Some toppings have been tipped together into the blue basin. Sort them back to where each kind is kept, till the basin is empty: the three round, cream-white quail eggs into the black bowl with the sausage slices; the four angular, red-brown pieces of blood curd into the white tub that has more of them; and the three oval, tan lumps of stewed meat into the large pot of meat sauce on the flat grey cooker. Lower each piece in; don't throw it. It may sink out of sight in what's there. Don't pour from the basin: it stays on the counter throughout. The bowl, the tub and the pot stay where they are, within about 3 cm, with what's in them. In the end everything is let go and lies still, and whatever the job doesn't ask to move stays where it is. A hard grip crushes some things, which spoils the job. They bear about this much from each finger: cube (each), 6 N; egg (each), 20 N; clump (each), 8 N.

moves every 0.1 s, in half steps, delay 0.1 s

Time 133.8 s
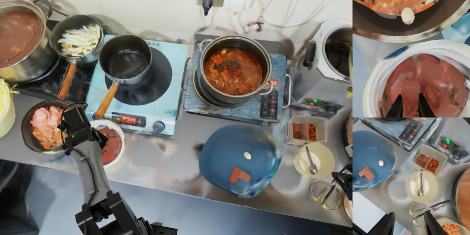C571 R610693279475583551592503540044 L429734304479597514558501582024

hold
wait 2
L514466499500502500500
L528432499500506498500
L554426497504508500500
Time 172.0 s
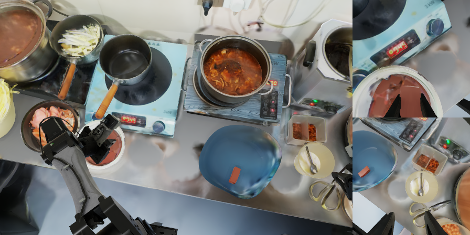C571 R610693279475583551592503540044 L448722307542581542570501429024

L493552511
L495554507497500494500
L496552504497500494500
L496550502
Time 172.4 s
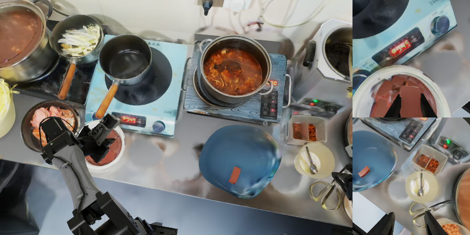C571 R610693279475583551592503540044 L446725309542580543570502429023

L496550502
L498550502497500494500
L500546502497500494500
L502540500497500494500
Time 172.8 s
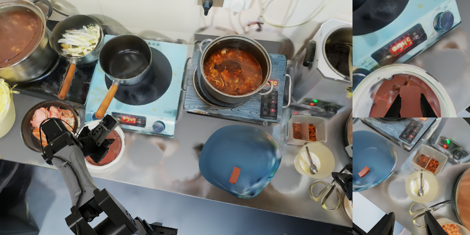C571 R610693279475583551592503540044 L446727309541580543570502429023

L502536500497500494500
L502534500495500494500
L504534500495500494500
L504534498495500494500
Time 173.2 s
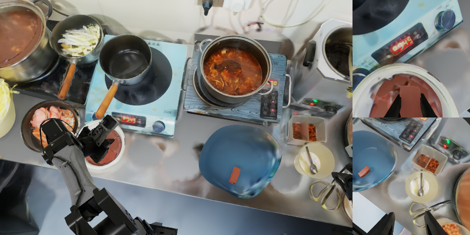C571 R610693279475583551592503540044 L445728309541580544570503429023

L504528498495500494500
L502516500
L500504502
hold
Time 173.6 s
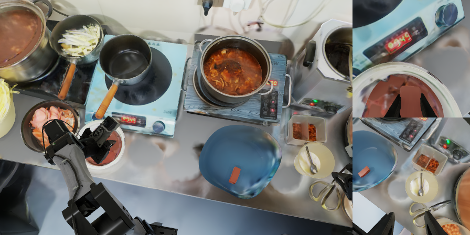C571 R610693279475583551592503540044 L446732309543580542570499429023

hold
hold
hold
L502500498500500500512
L502500498500500500512
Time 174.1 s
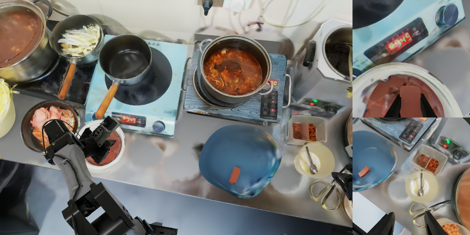C571 R610693279475583551592503540044 L446732309543580542570500429026

L500500500500500500507
hold
hold
hold
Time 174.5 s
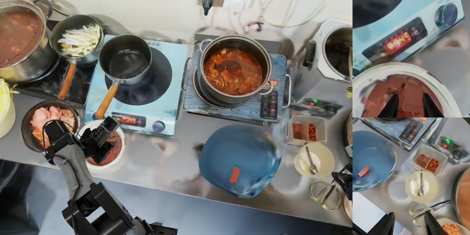C571 R610693279475583551592503540044 L446732309544580542570499429035

L512466497498498502500
L524434494496496504500
L551432485495494507500
L572436479493492509500
L588456472489488511500
L589486460481484508500
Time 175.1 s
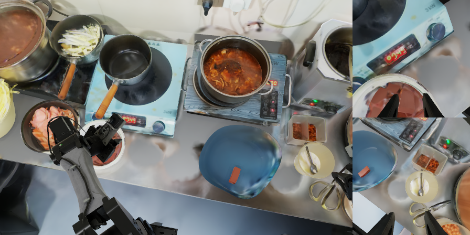C571 R610693279475583551592503540044 L454723309542579544570503429035

L581500461479480510500
L571500467483480514500
L570498472485478515500
L566494478489476517500
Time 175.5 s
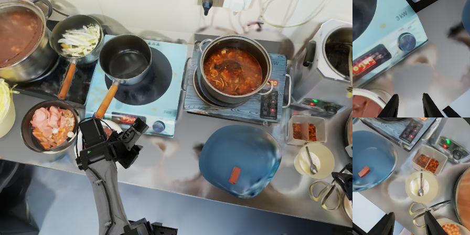C571 R610693279475583551592503540044 L471723302540584537572496430035

L563494482491474517500
L561494484493474517500
L559494485493472517500
L557494489495472516500
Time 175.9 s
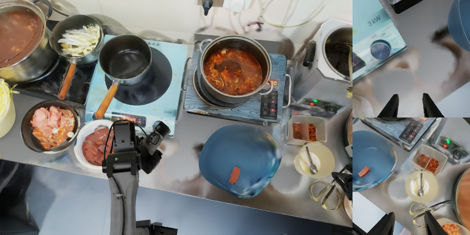C571 R610693279475583551592503540044 L486722297536588532574495432035

L557492489497470516505
L557492491497468516505
L558490493499468516500
L558486495501468516500
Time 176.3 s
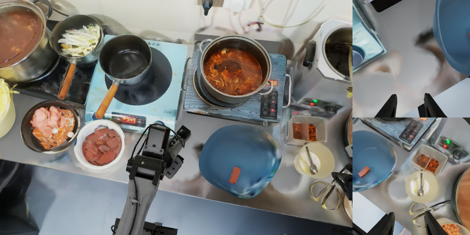C571 R610693279475583551592503540044 L500723292530592527576494435039

L558482501503468514500
L561478505503468514500
L563478504503468514500
L564480500501470514500
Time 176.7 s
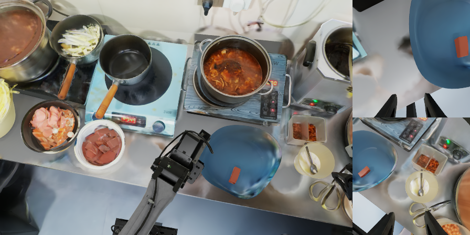C571 R610693279475583551592503540044 L512723288526594524579494439039

L564482498501470514500
L564484496501470514500
L566484496503472514500
L566486496503474514500
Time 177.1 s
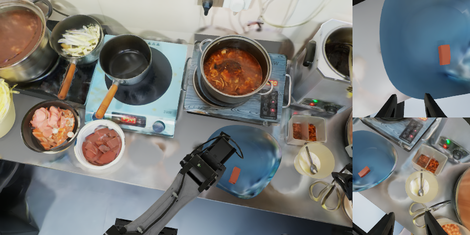C571 R610693279475583551592503540044 L527723285520596520583494445039

L566494496503474512500
L562502496503476512500
L554506495505476512500
L540502500507480511500
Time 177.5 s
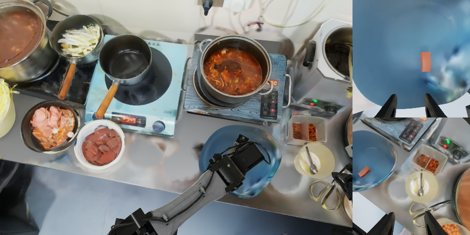C571 R610693279475583551592503540044 L541725281516597516587494451039

L529504505511484509500
L521506510513488507500
L519508510515490507500
L521508512515492507500
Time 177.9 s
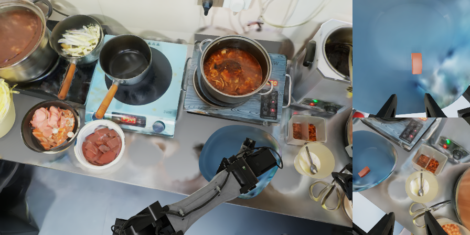C571 R610693279475583551592503540044 L546728279513598514589495455039

L519504514516494505500
L522500520516494503500
L524496522518494500500
L524496522518494500500
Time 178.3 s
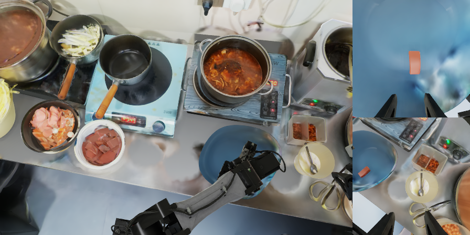C571 R610693279475583551592503540044 L547731277510599512590497456039

L526496522520496500500
L524492524520496498500
L520490524520496498500
L516488525518496498500
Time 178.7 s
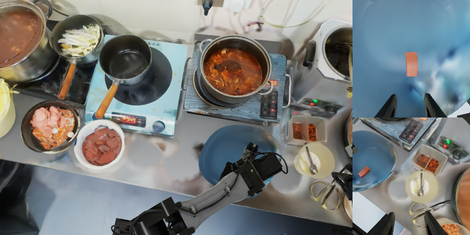C571 R610693279475583551592503540044 L549733277510599512590497456039

L514488525518496500500
L512488523518496500500
L512488523518496500500
L510488521516496501500
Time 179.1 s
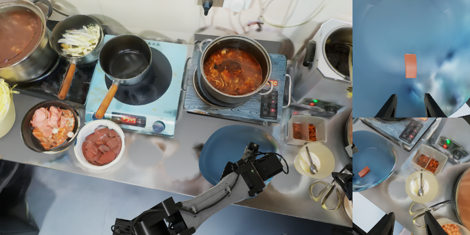C571 R610693279475583551592503540044 L550733277510598514590497456039

L508490519512496501500
L503494514508498501500
L499498506
hold
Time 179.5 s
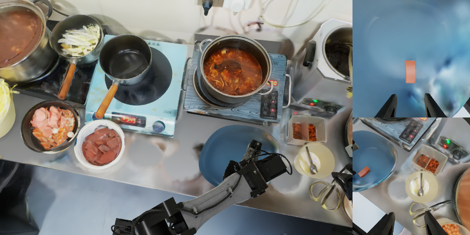C571 R610693279475583551592503540044 L551731280510597520591500458039

hold
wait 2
L502526500496500502500
L504550504494500503500
L504572504492500503500
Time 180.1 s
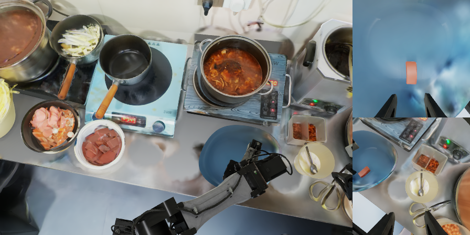C571 R610693279475583551592503540044 L551732280509597521591500458039

L498582502492500503500
L494576501492500503500
L498566500
L500554500
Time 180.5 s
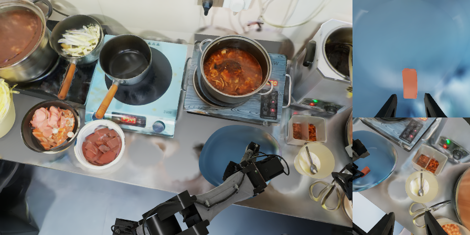C571 R610693279475583551592503540044 L552743281507598520590502457039

L498546500
L494534499494502499495
L492524497494502499495
L490518495494500501495
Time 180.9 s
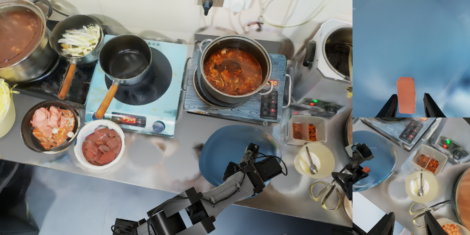C571 R610693279475583551592503540044 L553747281508598520590502457038

L488516495494500501495
L488516495492500501495
L487516493492500503495
L488512495492500503495
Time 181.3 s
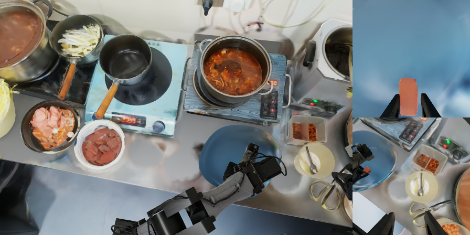C571 R610693279475583551592503540044 L553748282509598520591501458029

L491510495494502501495
L493508495496502500495
L496504496498502500495
L498500498498502502495
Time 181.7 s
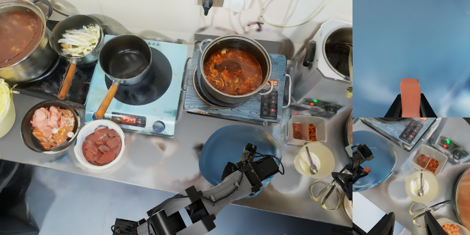C571 R610693279475583551592503540044 L552749281508598518591500458022

hold
hold
hold
hold
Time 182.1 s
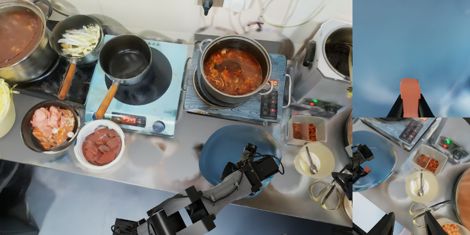C571 R610693279475583551592503540044 L552749281508598518590500457019

L500482500
L500462498
L498434496
L500406496
L502382496
L497364494503498494500
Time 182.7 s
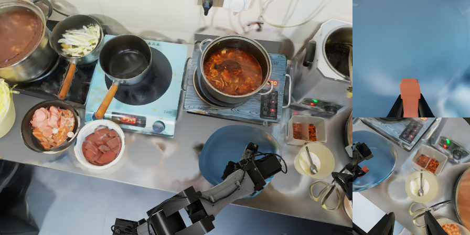C571 R610693279475583551592503540044 L552745281506598517590502457019

L495390492503500494500
L489426489
L487458489
L491468491
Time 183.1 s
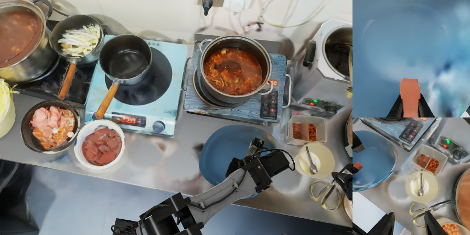C571 R610693279475583551592503540044 L553733281508598517590501457019

L497468494
L500468496
L502468498503500494500
L506470499503498494500
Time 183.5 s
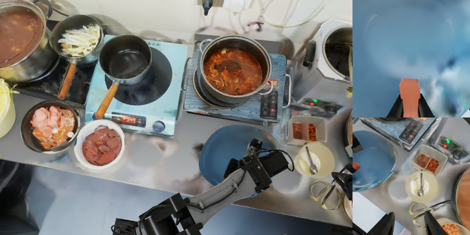C571 R610693279475583551592503540044 L551732280506598517590502457019

L506482501
L504496500
L500504498
L500504498
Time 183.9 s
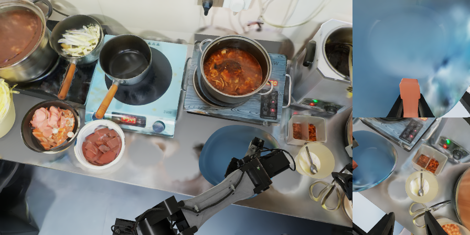C571 R610693279475583551592503540044 L552728281509598518590500457019

L500504498
L500504498
L500504498
L500504498
L500504498
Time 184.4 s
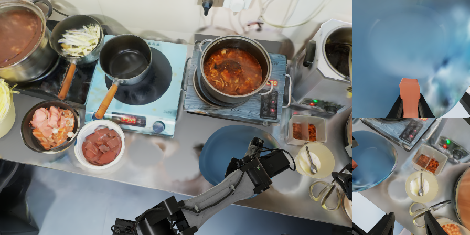C571 R610693279475583551592503540044 L552728281509598518591500458019

L500504500
L500504500
L478474504502498500500
L459442510504494500500
L429410516508486497500
L410388522512478495500
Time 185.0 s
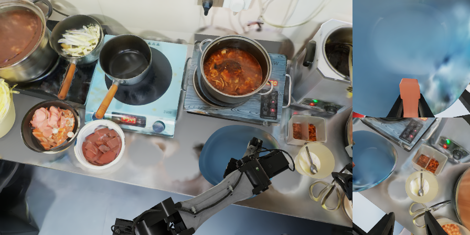C571 R610693279475583551592503540044 L549725280508598518591500459019

L402400523514476497500
L401424519514478501500
L401448515512480505500
L427474515509484507500
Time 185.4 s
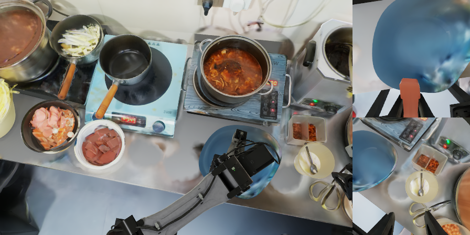C571 R610693279475583551592503540044 L537709282513596524595495468019

L419490509509484509500
L410498508509484509500
L394496508511480509500
L419490509513484507500
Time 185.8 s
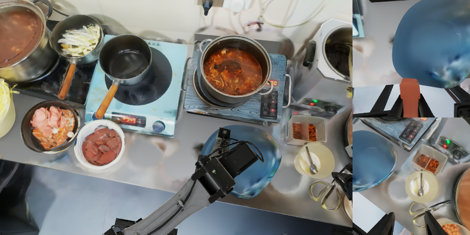C571 R610693279475583551592503540044 L526706282511596526597496476019

L422496507513486507500
L416506506511486509500
L398510507513484509500
L422504509513488509500
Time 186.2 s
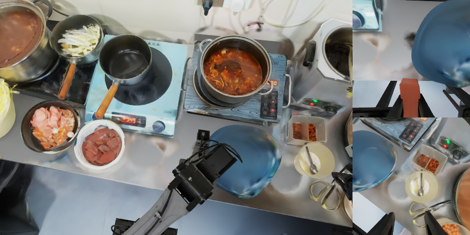C571 R610693279475583551592503540044 L514705281509595530599496484019

L424502509513490509500
L419506509513490511500
L400510507513486511500
L424504507511492509500
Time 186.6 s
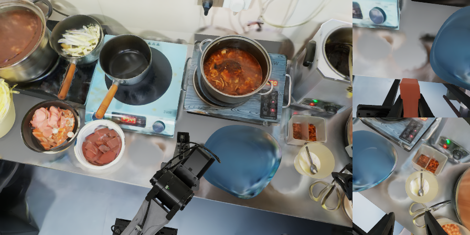C571 R610693279475583551592503540044 L502705281506594534600496493019

L427502511511494509500
L423506515509492511500
L407512516509490511500
L437506514509496507500
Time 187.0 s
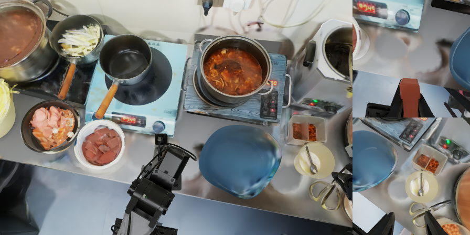C571 R610693279475583551592503540044 L489705281501592539600498502019

L444504521510500505500
L441504533510500503500
L424504543512494503500
L449500539514502503500
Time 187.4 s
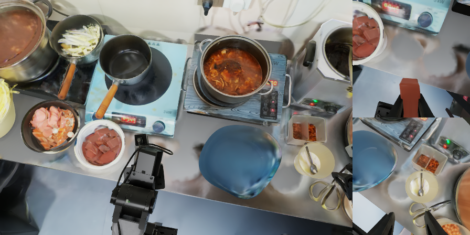C571 R610693279475583551592503540044 L476706282495592540599500512019

L456498550516506503500
L451498559518504502500
L430498569518496502500
L449500561514500505500
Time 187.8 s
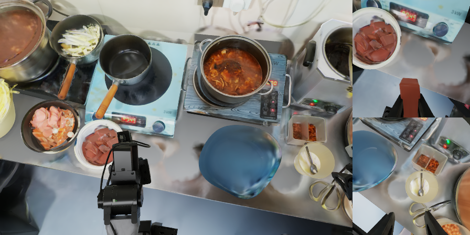C571 R610693279475583551592503540044 L467706285492590543598500518019

L452502567514502505500
L444500573516500505500
L427496581521494506500
L444492569519498506500
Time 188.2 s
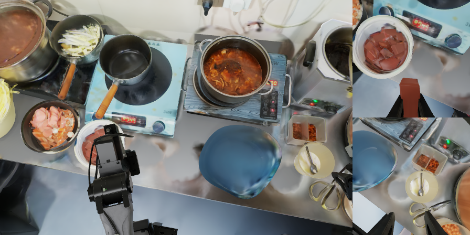C571 R610693279475583551592503540044 L458708291490590543597500523019

L442488573521498506500
L435486578521496508500
L417486586523490508500
L437480576523496510500
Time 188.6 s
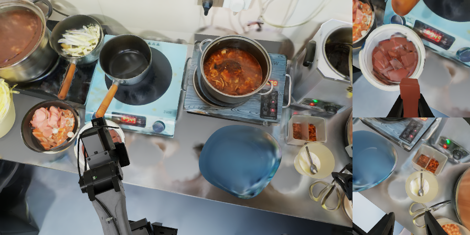C571 R610693279475583551592503540044 L450710297487589544596499529019

L437488576525496512500
L433500576525494512500
L419516582523488512500
L428540571521488510500
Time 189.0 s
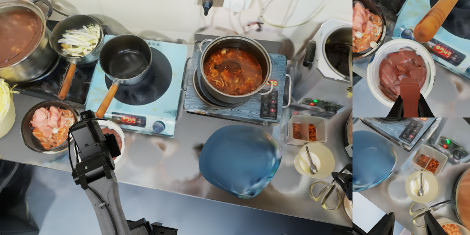C571 R610693279475583551592503540044 L442712304483586547594500534019

L441552560521490510500
L452556545519490510500
L456544542519488510500
L459520540519490510500
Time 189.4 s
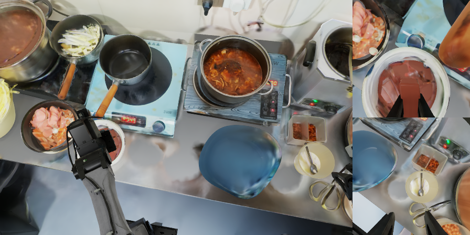C571 R610693279475583551592503540044 L437722309480585549593499538019

L465516533517492511500
L468516527513494509500
L472526521511494507500
L474526518509494507500
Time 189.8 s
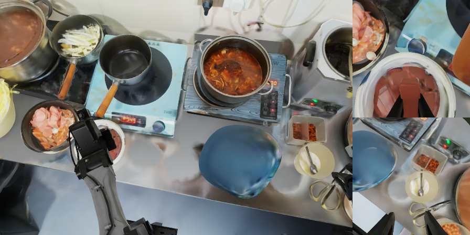C571 R610693279475583551592503540044 L436725312479583552592499539019

L473522516509494507500
L473518516509494507500
L473518516509496507500
L473520514507496507500
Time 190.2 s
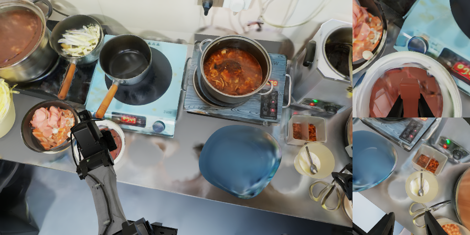C571 R610693279475583551592503540044 L435728312479582553592499539019

L475516514507496507500
L475510514507496507500
L475506512507496507500
L477506512507496507500
